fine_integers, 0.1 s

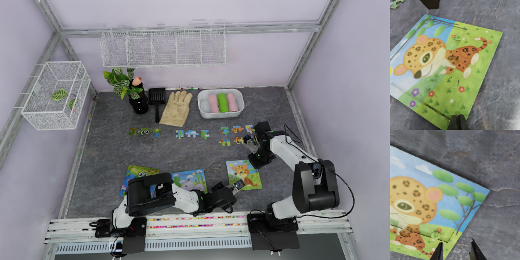R 239 -276 56, 2 2 -100, 45 -89 0, 22. L 141 -163 18, 48 -66 -58, -86 -50 -14, 0. Camera -144 12 970, 53 -1 -85, -3 -100 0
23923,-27581,5614,-30463,-7200,-427,2245,14078,-16349,1774,21332,-13377,12112,0

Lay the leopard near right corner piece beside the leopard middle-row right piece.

22535,-26687,5260,-31028,-4014,-761,2290,13797,-16154,1217,21398,-13608,11853,0
